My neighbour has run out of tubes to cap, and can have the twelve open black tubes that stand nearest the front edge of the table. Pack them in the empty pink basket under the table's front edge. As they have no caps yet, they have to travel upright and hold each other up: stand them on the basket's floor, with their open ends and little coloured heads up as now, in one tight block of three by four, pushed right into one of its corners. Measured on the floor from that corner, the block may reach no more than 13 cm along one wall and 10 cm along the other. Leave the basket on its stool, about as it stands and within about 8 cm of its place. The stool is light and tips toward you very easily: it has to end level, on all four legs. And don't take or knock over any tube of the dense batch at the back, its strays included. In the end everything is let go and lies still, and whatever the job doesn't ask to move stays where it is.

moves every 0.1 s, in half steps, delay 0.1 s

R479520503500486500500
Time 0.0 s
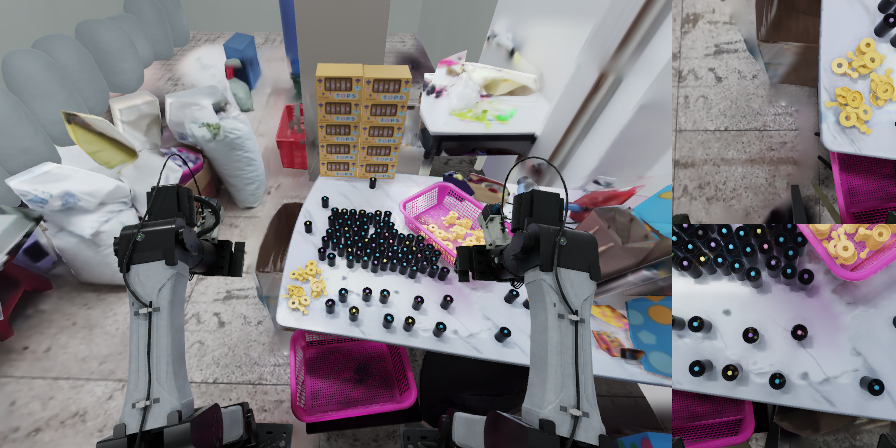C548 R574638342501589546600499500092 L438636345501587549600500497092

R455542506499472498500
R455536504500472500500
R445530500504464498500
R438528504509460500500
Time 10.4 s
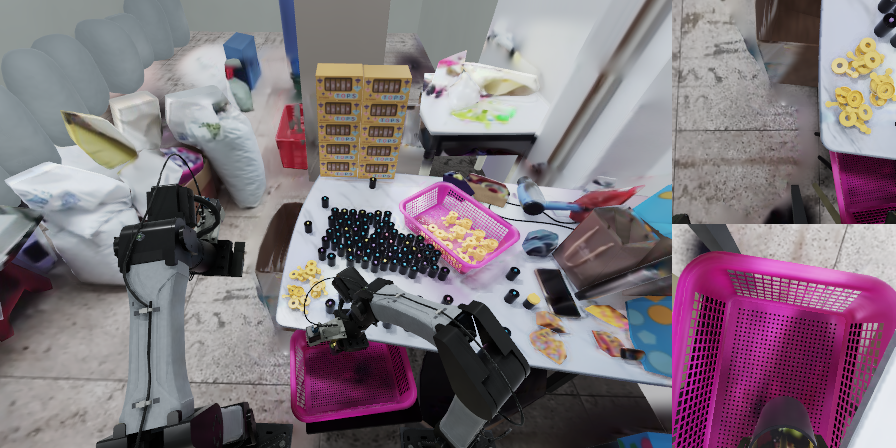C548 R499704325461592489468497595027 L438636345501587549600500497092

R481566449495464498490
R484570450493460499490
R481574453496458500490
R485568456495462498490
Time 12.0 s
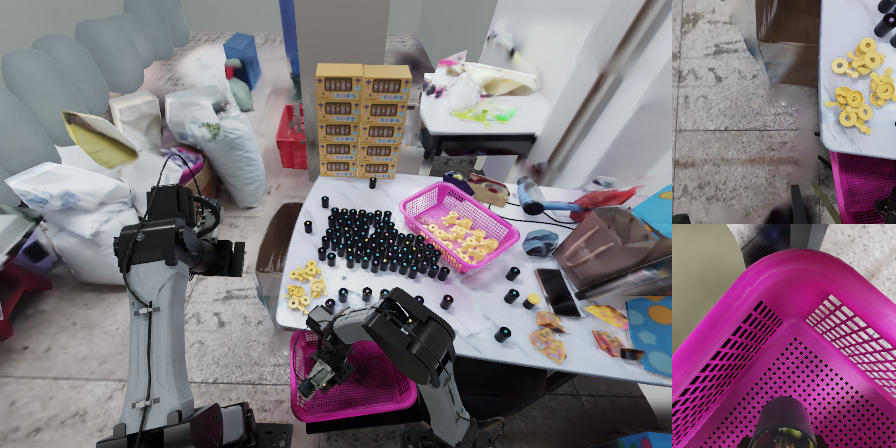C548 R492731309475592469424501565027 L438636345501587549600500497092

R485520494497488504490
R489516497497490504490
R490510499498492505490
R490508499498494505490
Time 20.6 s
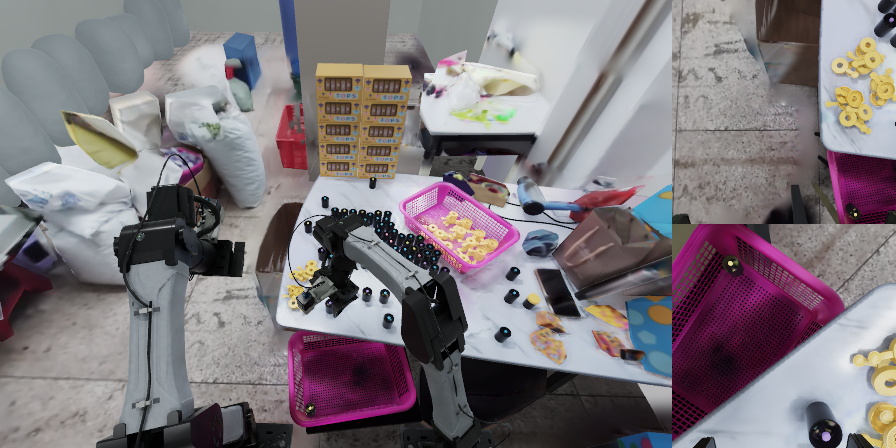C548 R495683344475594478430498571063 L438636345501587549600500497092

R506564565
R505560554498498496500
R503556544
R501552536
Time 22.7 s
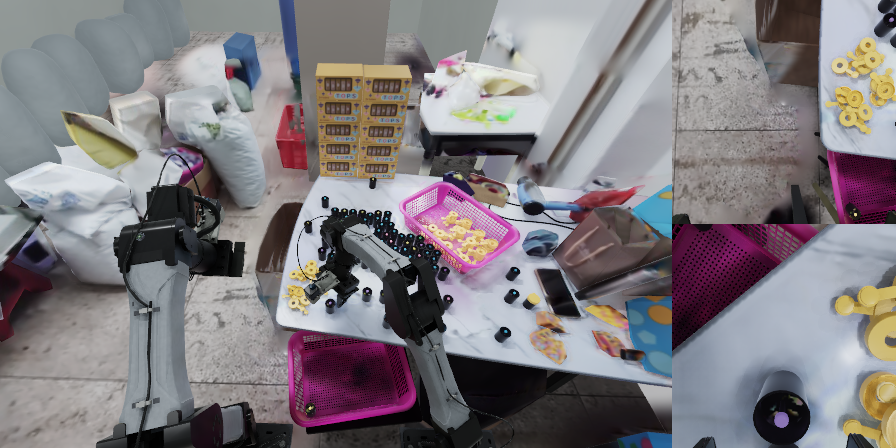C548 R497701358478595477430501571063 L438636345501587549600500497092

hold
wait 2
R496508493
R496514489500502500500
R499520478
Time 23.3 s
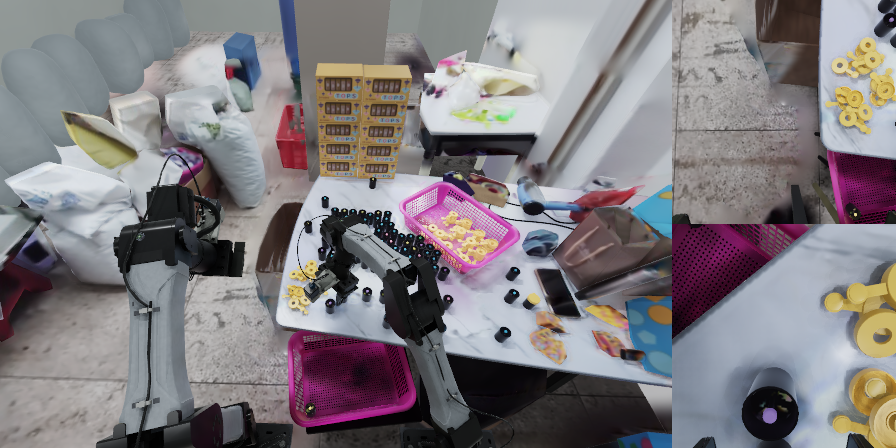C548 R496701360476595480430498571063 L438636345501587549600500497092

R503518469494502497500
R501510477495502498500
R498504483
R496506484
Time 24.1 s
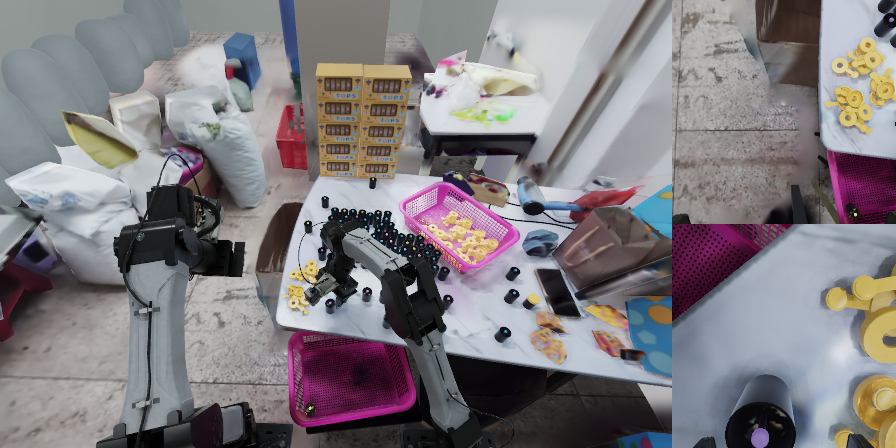C548 R496706360476595480430497571063 L438636345501587549600500497092

R501508477494502497500
R501508477494502497500
R500504479494502497500
R499500485
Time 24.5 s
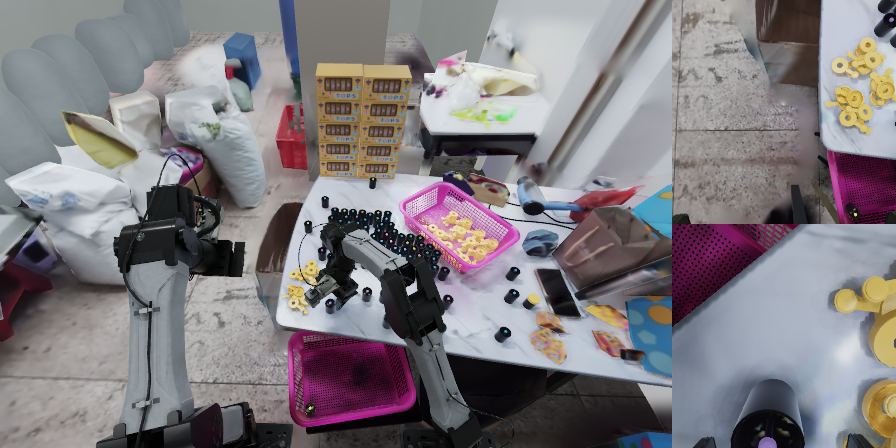C548 R497707359477595479430499571063 L438636345501587549600500497092

R497496490
R499496494
R501494497
R500492500
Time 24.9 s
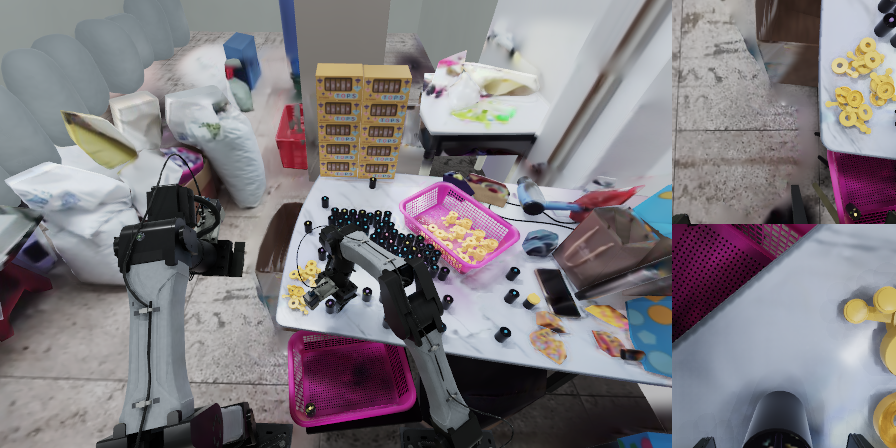C548 R496708357478595478430500572063 L438636345501587549600500497092

R498492501
R498492501
R498492501
R498492501
R498492501
R498494501
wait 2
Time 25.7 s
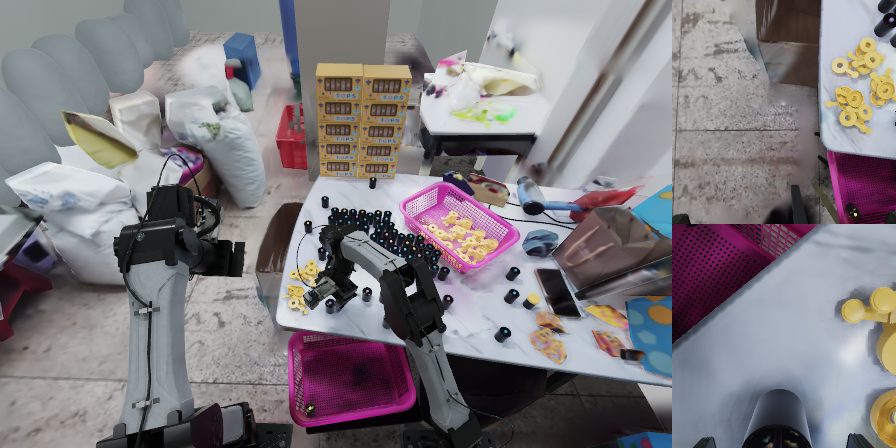C548 R496707357477595478430500572063 L438636345501587549600500497092

hold
hold
R500500500499500503460
R500500500501500502460
R500500500500500500476
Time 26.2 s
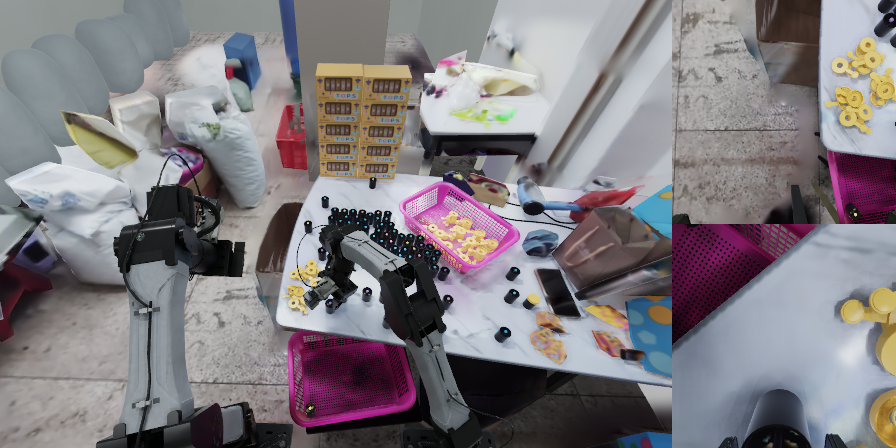C548 R496707357477595478430500572035 L438636345501587549600500497092

R501500502500500500491
R501500502500500500491
R499500503500500500491
R499480503
R499460503
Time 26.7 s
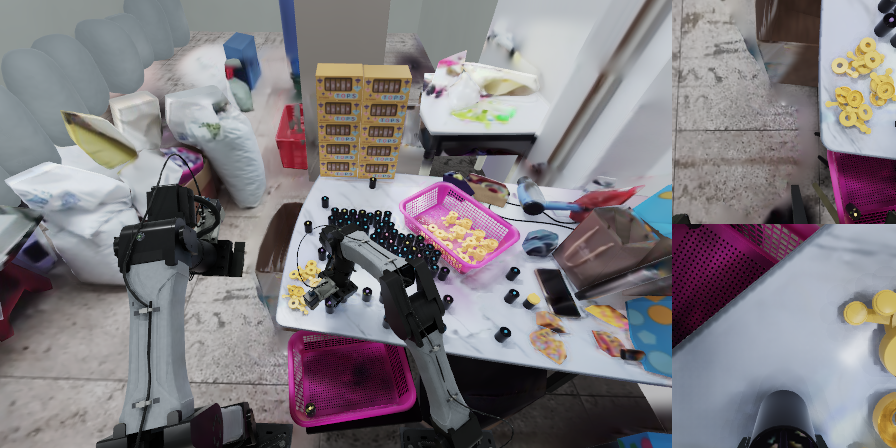C548 R496707357477595478430500572027 L438636345501587549600500497092

R495454478502498504490
R489456456505494504490
R489464431504492503490
R489482417500492500490
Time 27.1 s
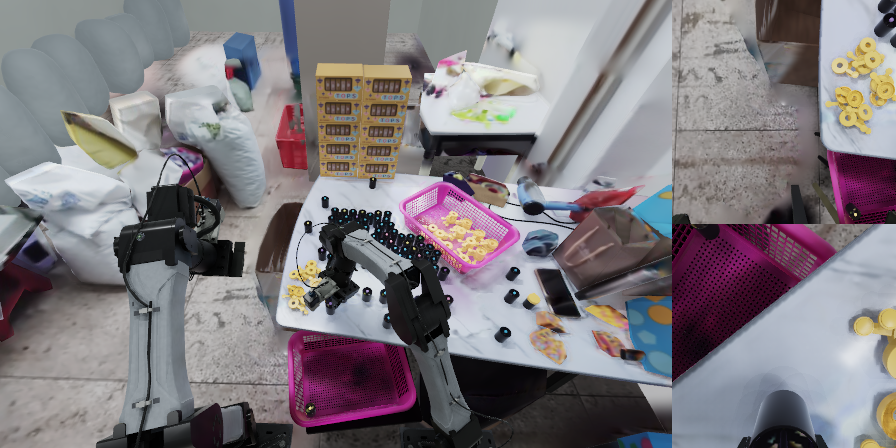C548 R497700352477595478429500570027 L438636345501587549600500497092

R493500413497492499490
R497508415496494497490
R496522418496494497490
R495530421497494499490
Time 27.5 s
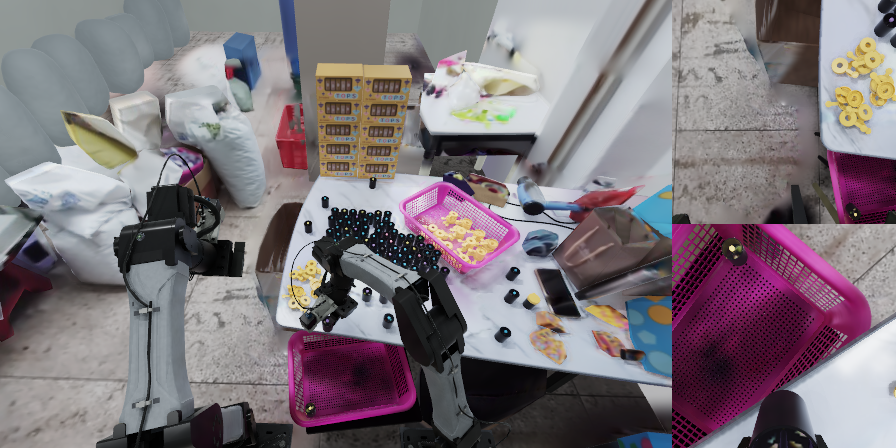C548 R495699338478595477425498566027 L438636345501587549600500497092

R499536423496496497490
R501548427495496496490
R500558434495496496490
R500562438495496496490
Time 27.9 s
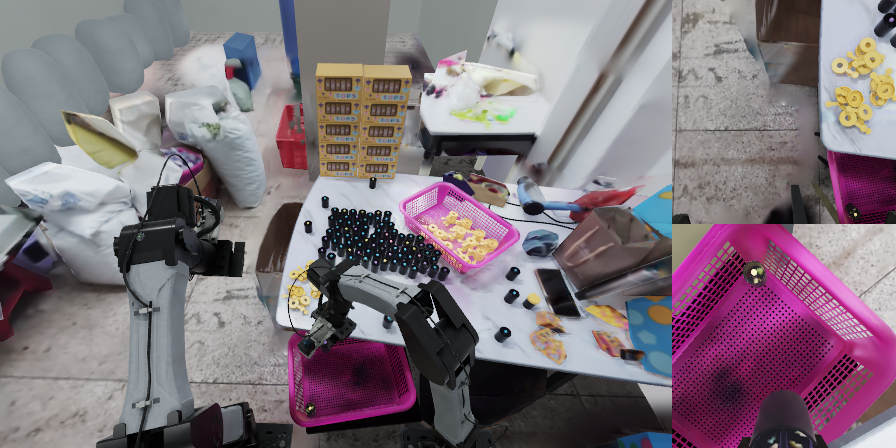C548 R494705326478595477422497562027 L438636345501587549600500497092

R503568443495494496490
R502572446495494496490
R504572450495494496490
R507580451494494494490
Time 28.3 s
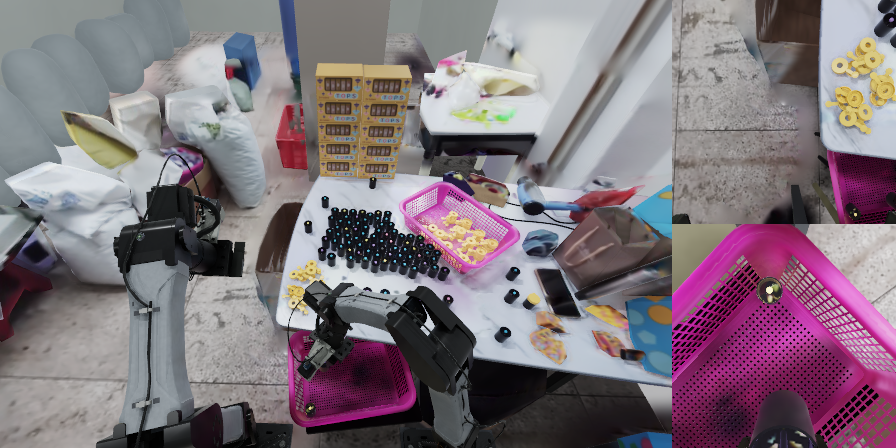C548 R493715318479595477419496558027 L438636345501587549600500497092

R508588452493494492490
R513592452491494491490
R519578460489496488490
R519568464489498488490
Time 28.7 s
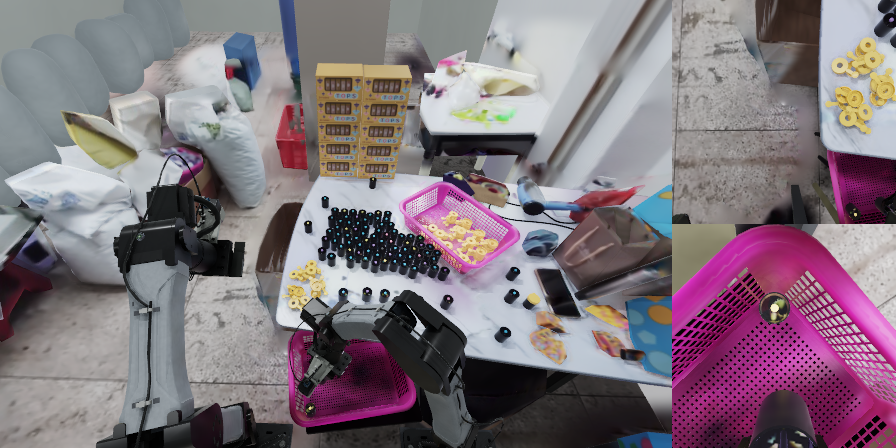C548 R491725313478595477416493555027 L438636345501587549600500497092

R513562470492498490490
R514562467492498490490
R520560466492498489490
R519554472492498489490
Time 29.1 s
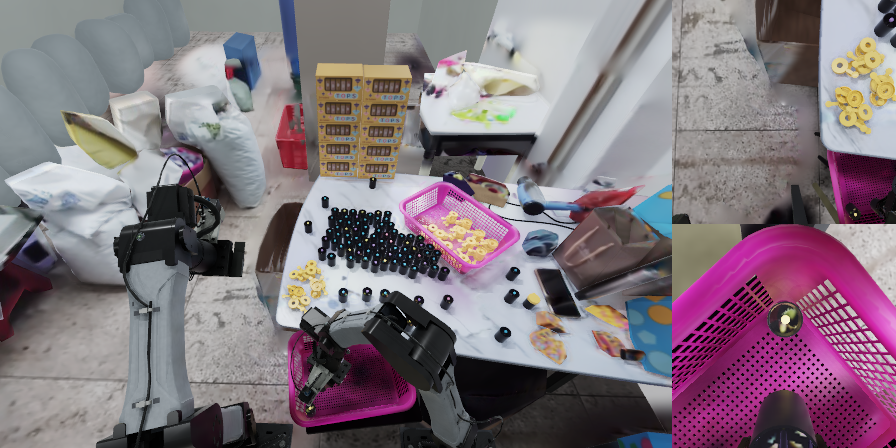C548 R491731310478595477415493553027 L438636345501587549600500497092

R520548473492500489490
R519546476492500489490
R519546476492500490490
R519546476492498490490
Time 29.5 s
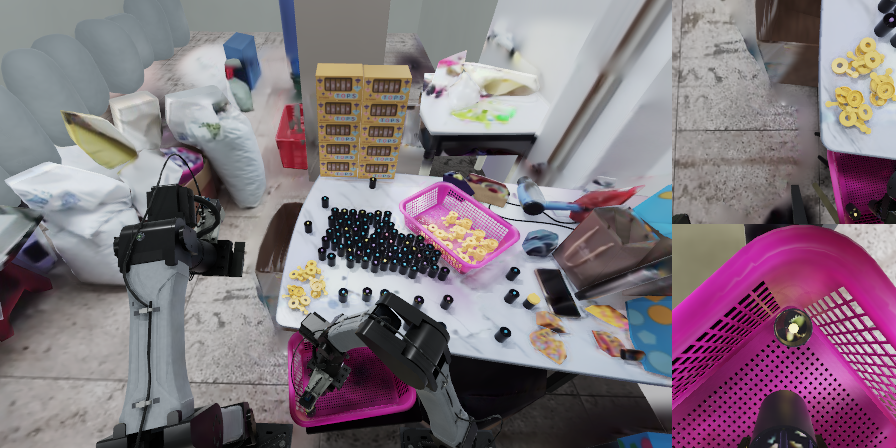C548 R491734309479595477415494552027 L438636345501587549600500497092

R521544475492498489490
R520538478492500489490
R519534480492500490490
R518530483492500490490
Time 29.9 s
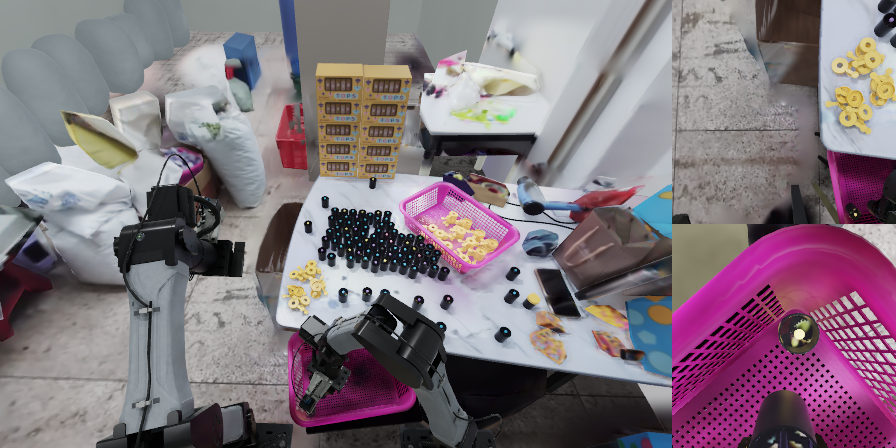C548 R491736308480595476414495551027 L438636345501587549600500497092

R520530482492500490490
R520530482492500490490
R518530483492500490490
R515524485493500492490
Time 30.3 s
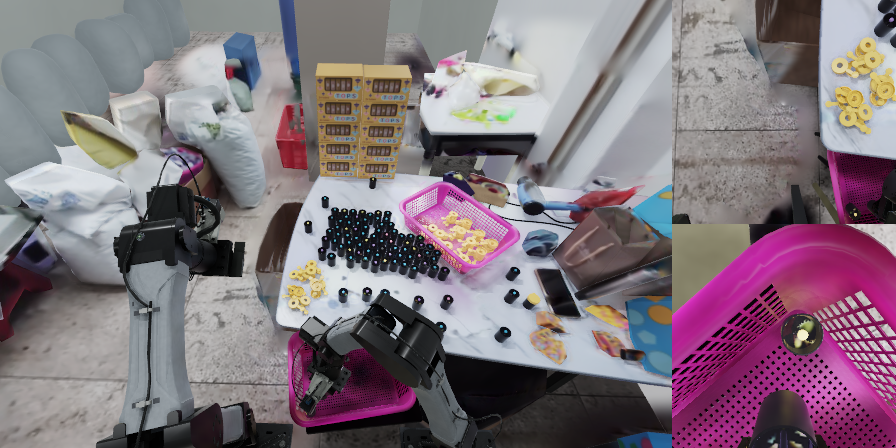C548 R492738307481595475414496551027 L438636345501587549600500497092

R509512491
R503504496
hold
hold
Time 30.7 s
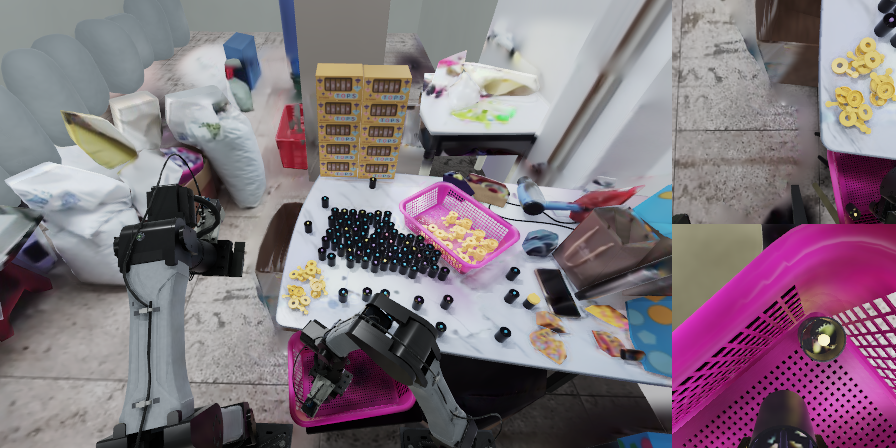C548 R493740305483595473414500551027 L438636345501587549600500497092

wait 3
R493522492
R489542483
R495536482
R504536486
R499532498
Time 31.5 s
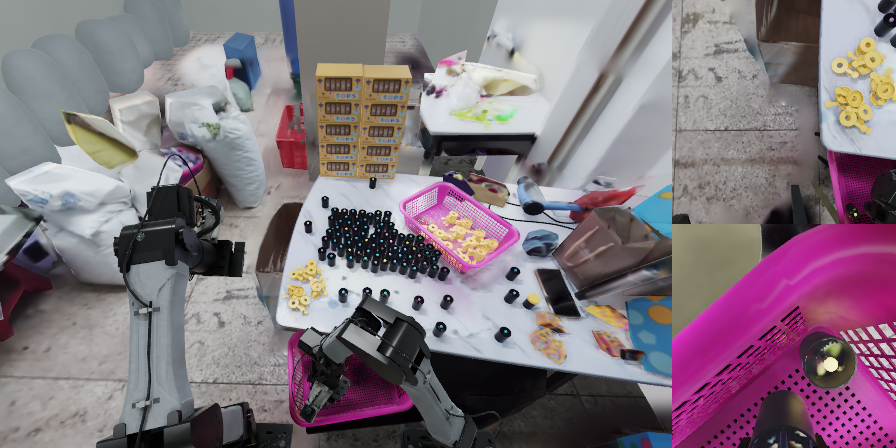C548 R492746303483595473414499551027 L438636345501587549600500497092

R501532497
R500528496
R495522496
R496516497
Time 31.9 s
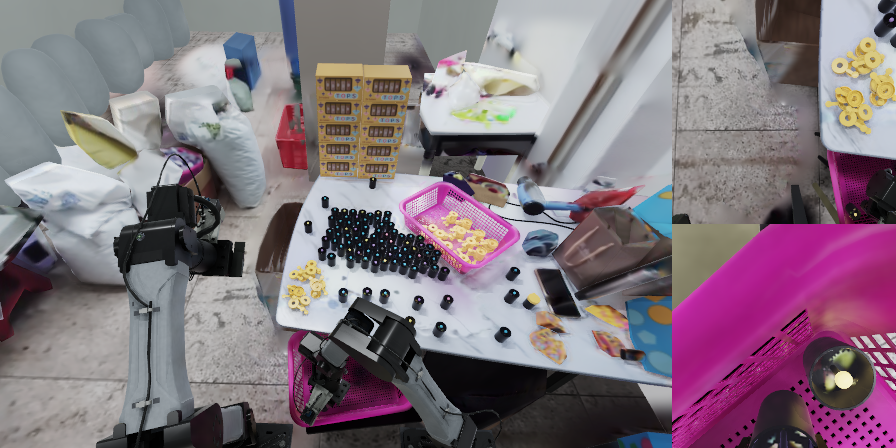C548 R492751303483595473414500551027 L438636345501587549600500497092

R491508496
R486500496
R484498495
R481498499
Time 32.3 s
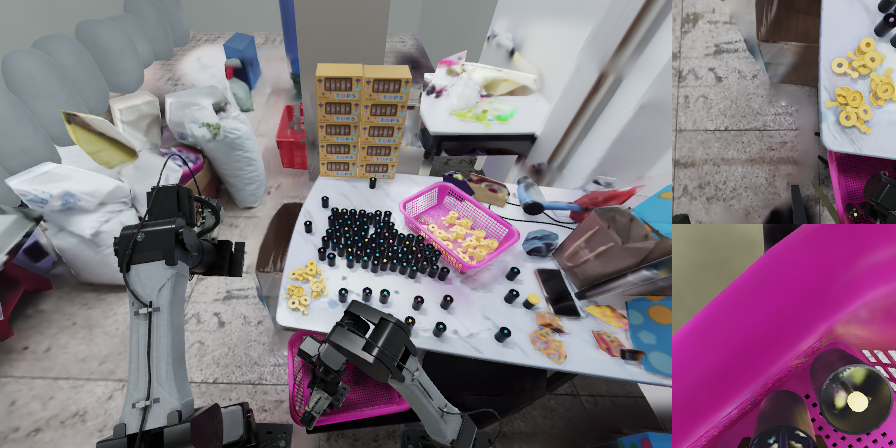C548 R492753301484595472414501551027 L438636345501587549600500497092

R479498500
R479498500
R480496502
R483496507
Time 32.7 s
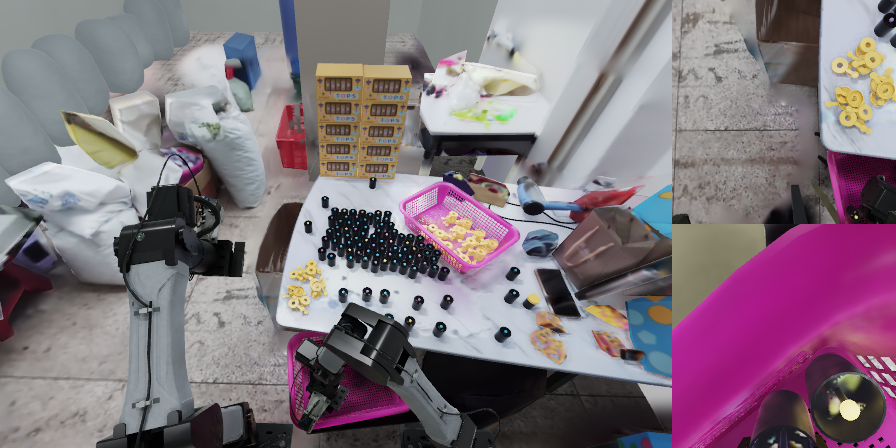C548 R491753299485595472414502551027 L438636345501587549600500497092

R484496509
R484496509
R484496509
R485496510
R485496510
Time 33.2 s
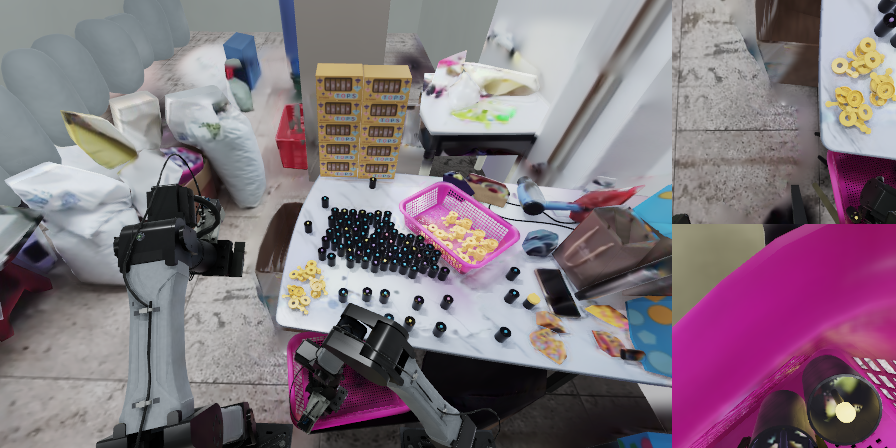C548 R490753299485595472414501551027 L438636345501587549600500497092

R489496508
R495498503
hold
hold
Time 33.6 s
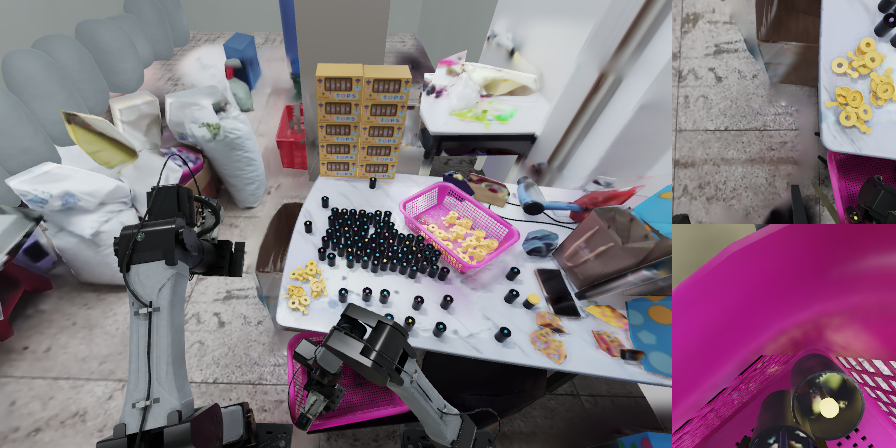C548 R489753300484595473414500551027 L438636345501587549600500497092

R498500501500500500514
R498500501500500500509
hold
hold
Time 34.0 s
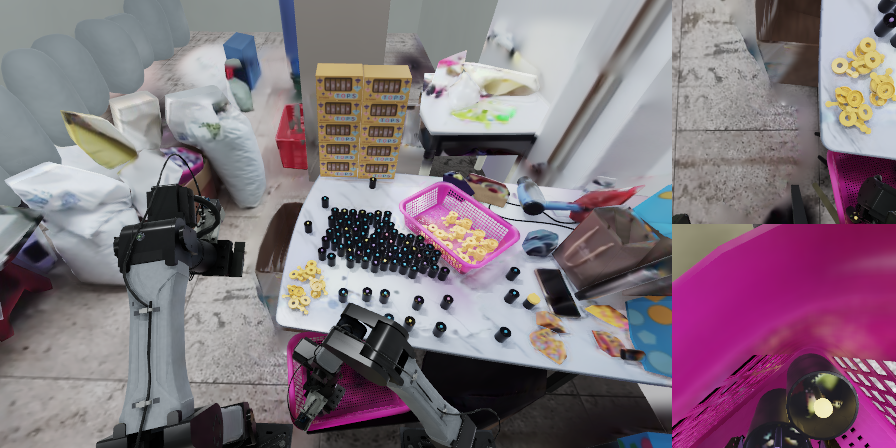C548 R488752300483595473414500551037 L438636345501587549600500497092

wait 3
R508500510
R515498519
R517496527
R519494531
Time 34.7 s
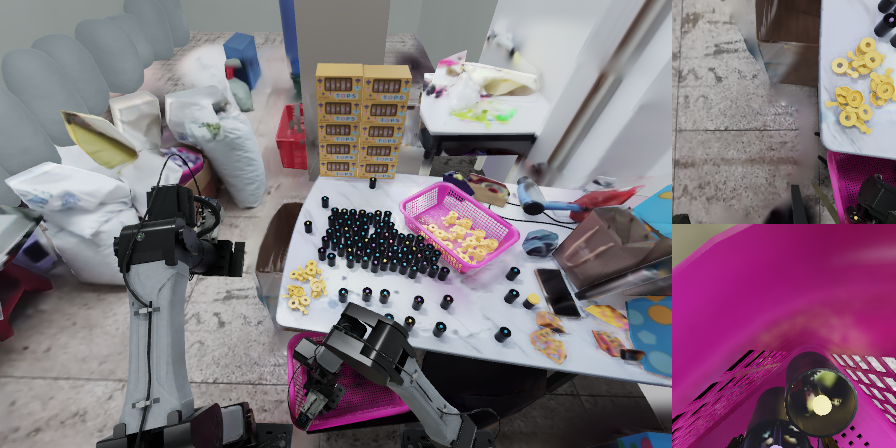C548 R489753301483595473415500552036 L438636345501587549600500497092

R513486525
R508478514
R507434530504500503500
R507390551506506503500
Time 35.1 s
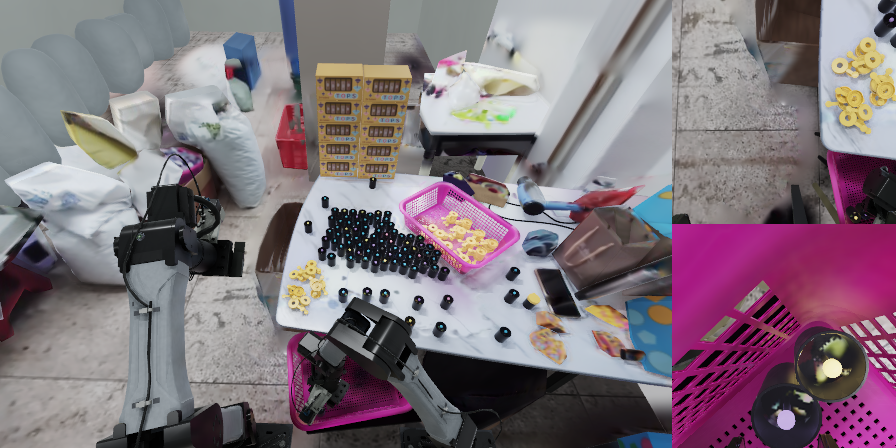C548 R493752303486595471415504553036 L438636345501587549600500497092

R497356577512512509500
R488346591517512514500
R498354592516512512500
R510362588515510507500
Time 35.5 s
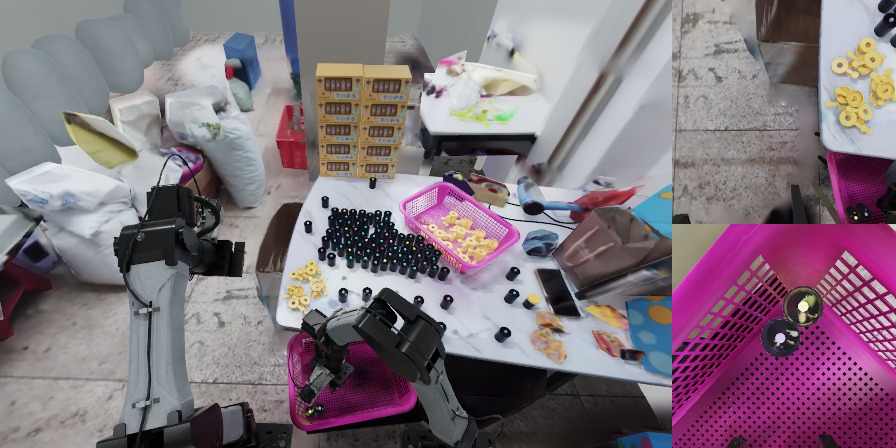C548 R494732311485594471420505559036 L438636345501587549600500497092

R513372591515510506507
R512378594516508505507
R515386599516508505513
R521390600516506505510
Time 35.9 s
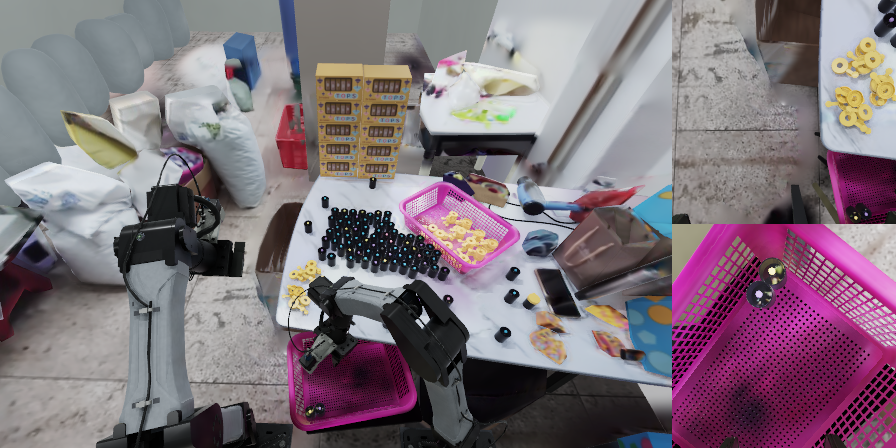C548 R496714323483595473425506566044 L438636345501587549600500497092

R525400607518506504514
R529410612517506502510
R531440606513506499507
R533472598508504498500
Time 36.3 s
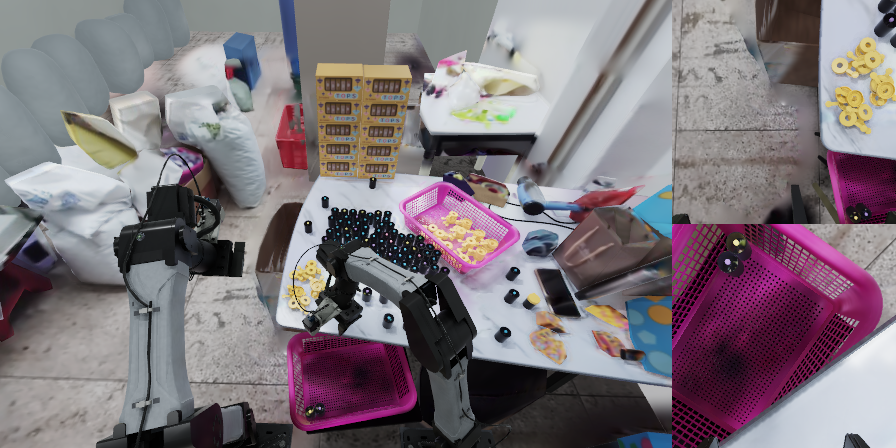C548 R499697339479596479430500572061 L438636345501587549600500497092

R535490588504504495500
R534502584504504495500
R531508577507502496500
R529512566507502496500
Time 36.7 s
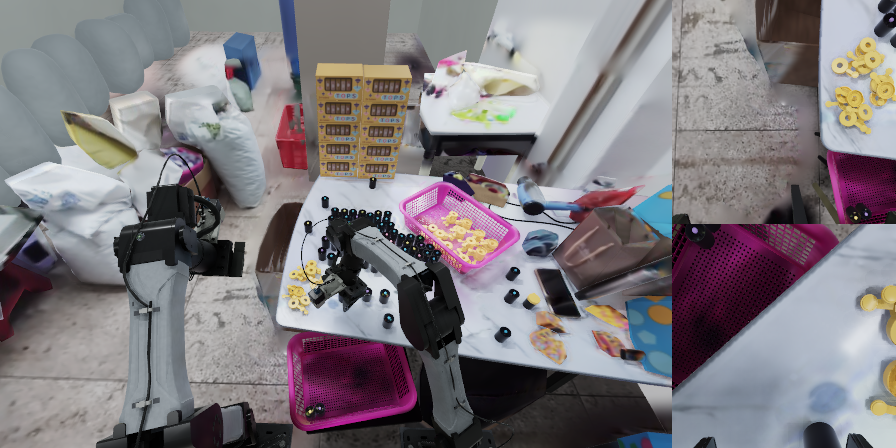C548 R502695354478596482434499575063 L438636345501587549600500497092

R526512552504500495500
R524508544504500495500
R522508536
R523510529
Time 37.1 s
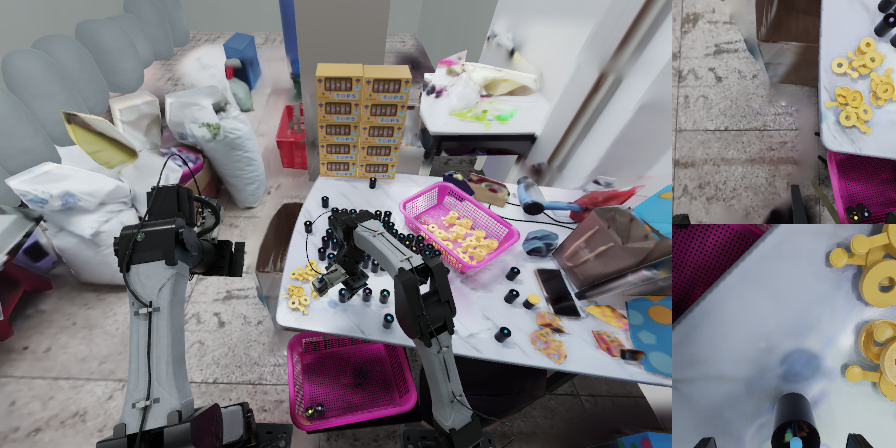C548 R504697362478596483436499577063 L438636345501587549600500497092

R522510524502498495500
R521510522
R520510523503500496500
R521508522
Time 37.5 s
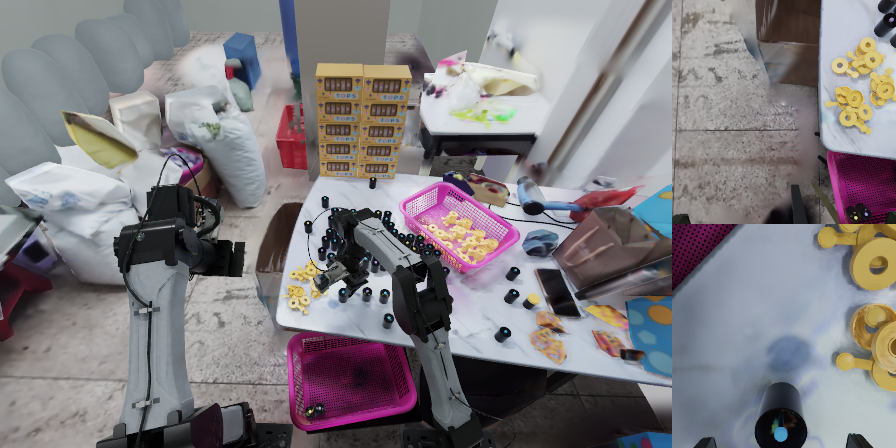C548 R504699365478596483437499577063 L438636345501587549600500497092

R520508521
R519504517
R517502511
R516500509
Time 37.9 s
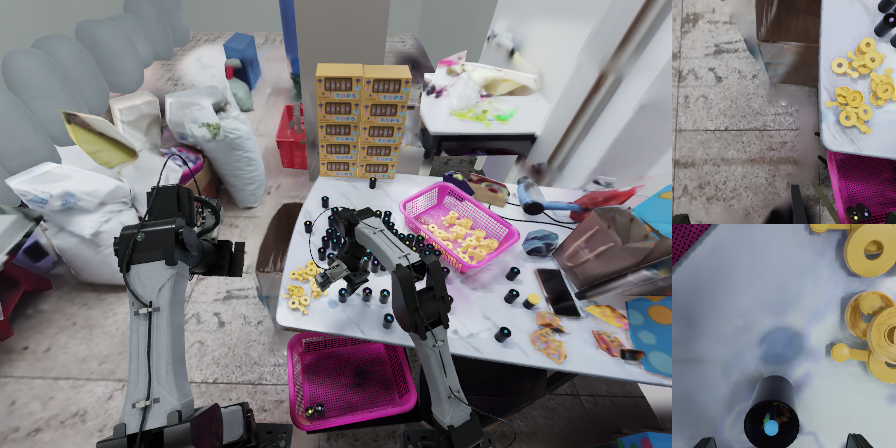C548 R505700367478596484437499578063 L438636345501587549600500497092

R516500509
R516500509
R515500507
R515502506
R509502504
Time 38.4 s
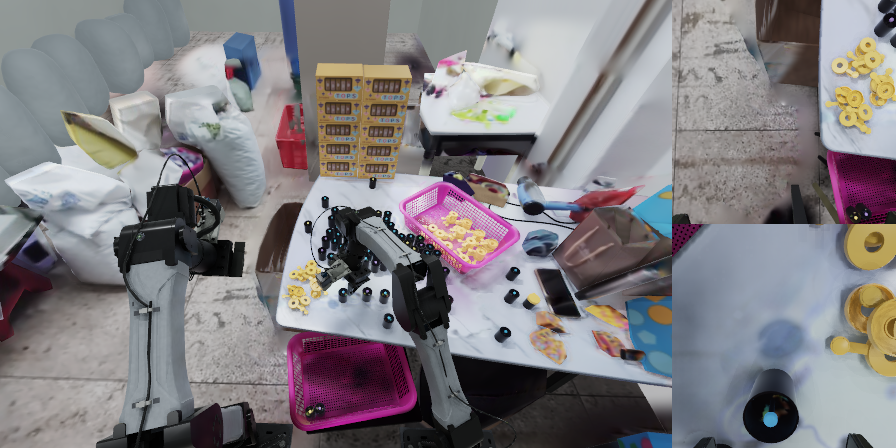C548 R506700368478596484437499578063 L438636345501587549600500497092

R505500502
hold
hold
hold
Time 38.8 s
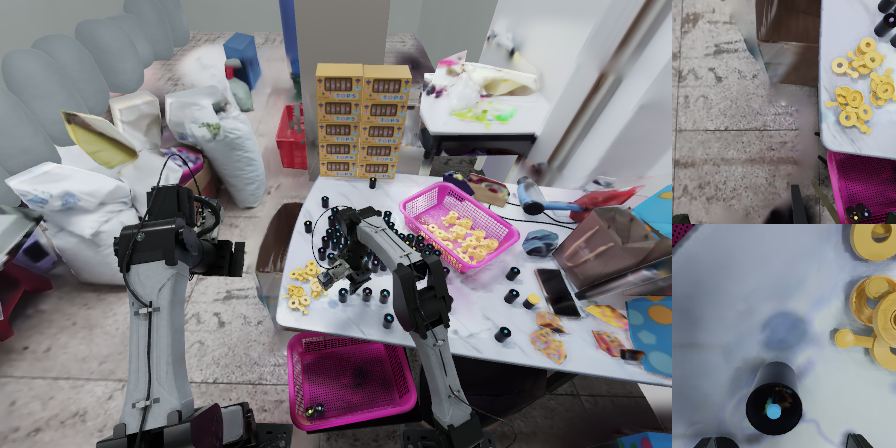C548 R507700368480597484436499577063 L438636345501587549600500497092

hold
R498508492
R496516484
R496522477499502498500
R497514474
R495502482
R492496489
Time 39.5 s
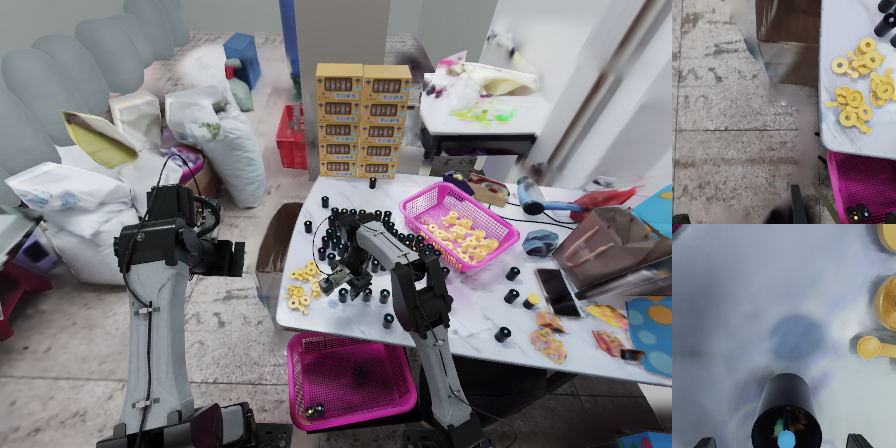C548 R508706366481597482436501577063 L438636345501587549600500497092

R491494491
R491498491
R490498490
R492496489
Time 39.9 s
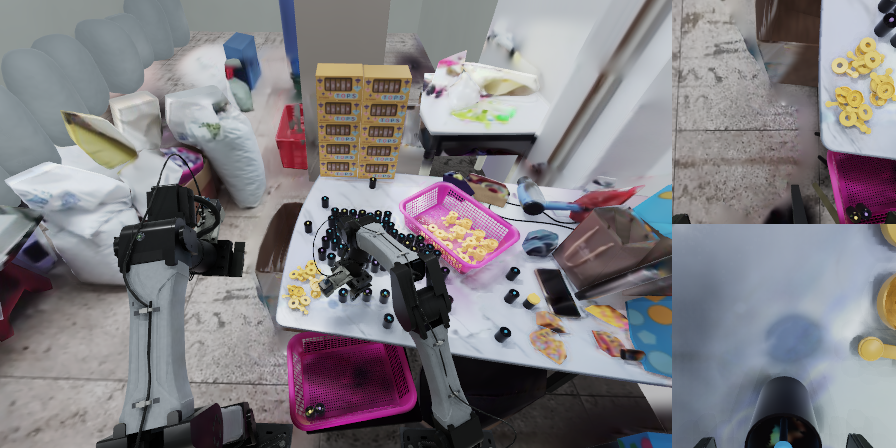C548 R508707367480597484436500577063 L438636345501587549600500497092

R492494486
R492494486
R493492488
R492492489
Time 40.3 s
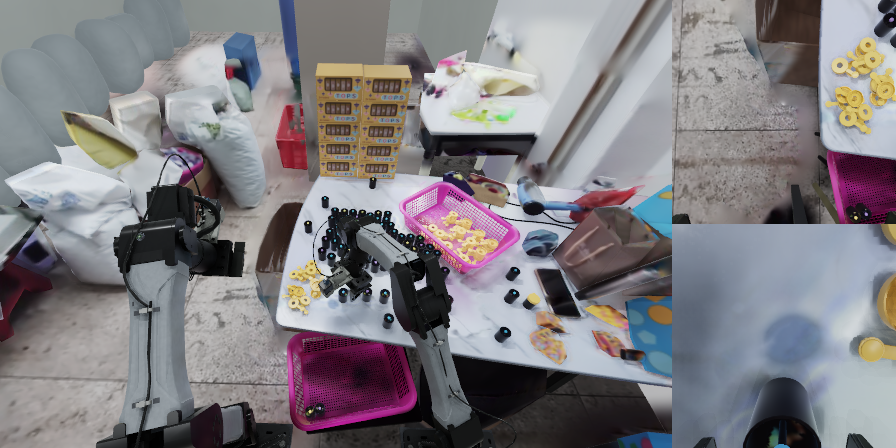C548 R508708367480597483436500577063 L438636345501587549600500497092

R492488490
R495484496
R498484501
R499486503
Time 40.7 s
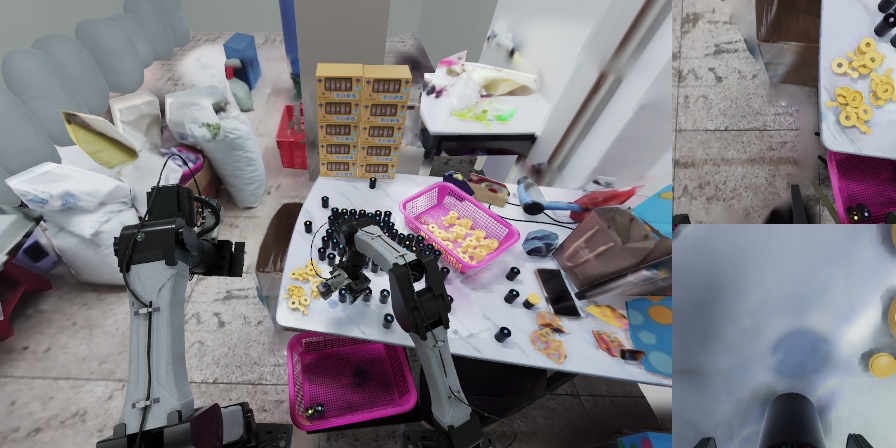C548 R507708365481597483437501578063 L438636345501587549600500497092

R499494503
hold
hold
hold
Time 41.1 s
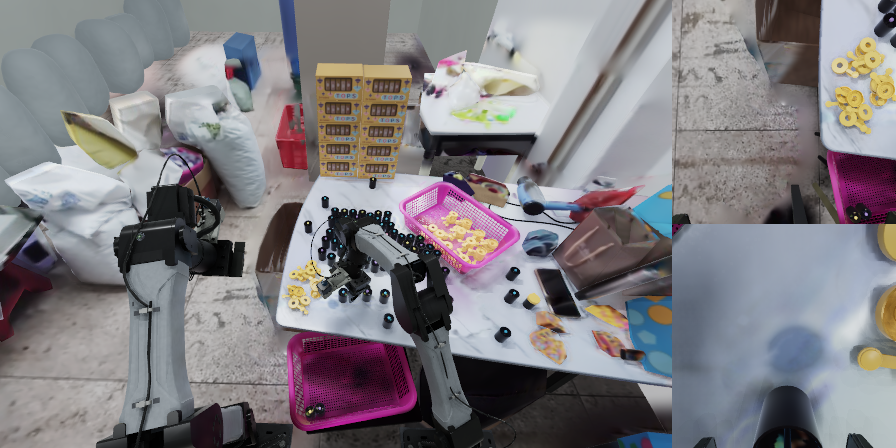C548 R507707365480597484437500578063 L438636345501587549600500497092

R500502500499500498460
R500502500499500498460
R500502500500500500477
R498502501500500500491
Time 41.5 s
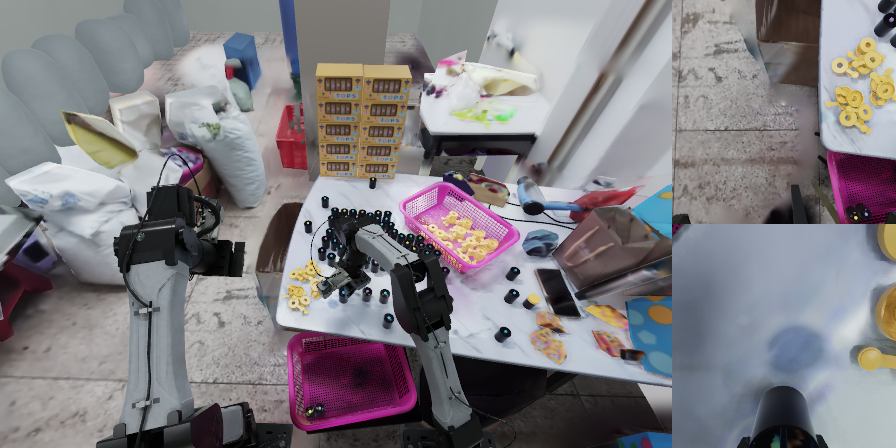C548 R507707365480597484437500578027 L438636345501587549600500497092

R500502500500500500491
R500502500500500500492
R500482500
R500462500
R495454475500496500490
R488454454504492503490
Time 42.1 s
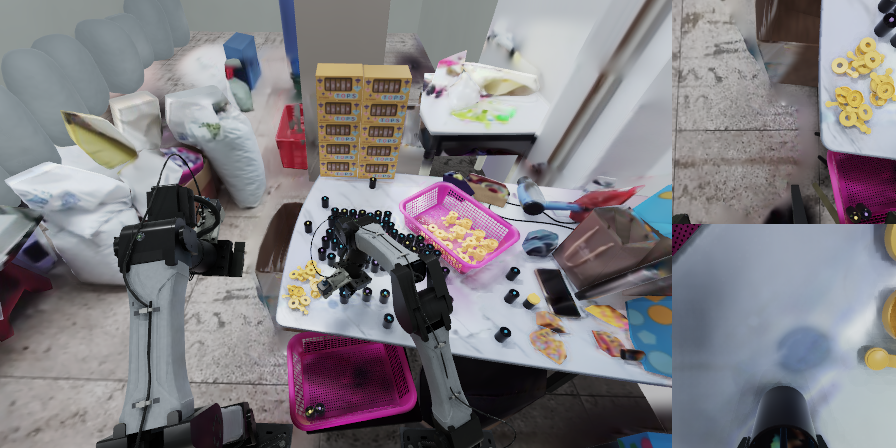C548 R507705364481597483437501578027 L438636345501587549600500497092

R487458430504490503490
R487468418503488501490
R489480417501490502490
R492488420500492500490
